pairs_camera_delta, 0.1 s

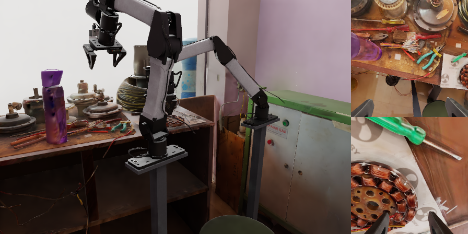R -31 -29 1318, 3 95 31, -9 -31 95, 53. L -269 -196 1028, -28 76 59, 76 -20 61, 92. Camera 413, 0 -95 -30

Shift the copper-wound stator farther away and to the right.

R: position x=-3 y=-12 z=-9 rotation rx=-1.1 ry=-2.7 rz=+0.1 grip=+1 | L: position x=+0 y=+0 z=+0
